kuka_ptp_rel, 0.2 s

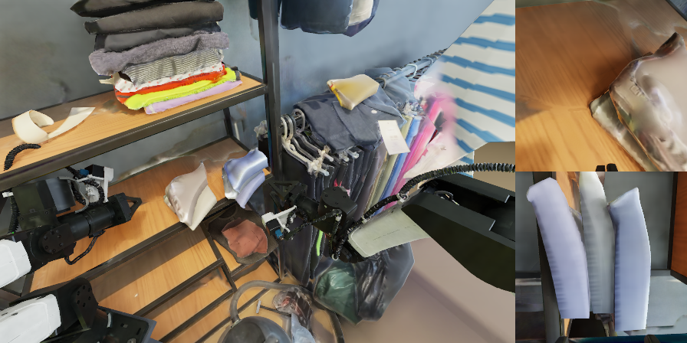R joints 50 154 85 72 -11 -90, 386 110 42, 48 87 5, -4 -4 100, 45. L joints 26 45 10 0 23 -7, 259 458 88, 85 0 -53, 19 -93 31, 2. Camera -4 25 477, 71 23 -67, 21 -97 -11

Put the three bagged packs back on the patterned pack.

R: PTP_REL {A1 0.04, A2 1.95, A3 3.50, A4 -1.60, A5 0.11, A6 0.06}
R: GRIP(45.5)
L: PTP_REL {A1 0.02, A2 0.08, A3 0.11, A4 -0.05, A5 0.01, A6 0.00}
L: GRIP(1.1)
